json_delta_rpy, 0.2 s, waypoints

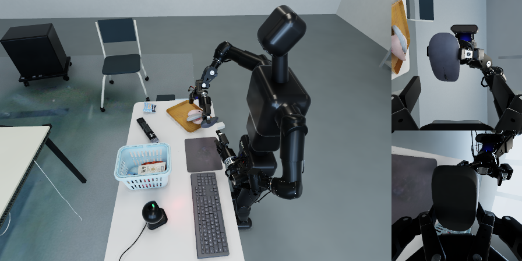R 300 -83 193, -5 89 -46, -11 45 89, 65. L 260 13 201, 33 -93 16, -3 16 99, 87. Camera 409 851 1079, -3 -71 -71, -100 5 0

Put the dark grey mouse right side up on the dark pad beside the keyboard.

{"right": {"position": {"x": -10.4, "y": 16.6, "z": 3.2}, "rotation": {"roll": 3.1, "pitch": 0.9, "yaw": 0.0}, "grip": 0.27}, "left": {"position": {"x": -26.3, "y": -32.7, "z": -11.0}, "rotation": {"roll": -0.9, "pitch": 1.1, "yaw": -0.7}}}
